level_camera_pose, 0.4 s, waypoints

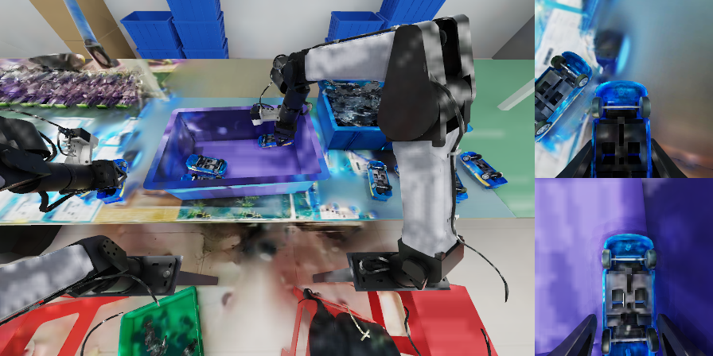R 46 409 445, -20 98 10, 9 -8 99, 61. L -433 387 253, -15 83 54, 97 1 25, 50. Camera 458, 1 84 55, 100 -1 0
R512602361480598510509492599061 L392597313485583554597501525050

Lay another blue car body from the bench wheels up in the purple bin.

R513581361480597511510491599065 L396573315483584552595500531036
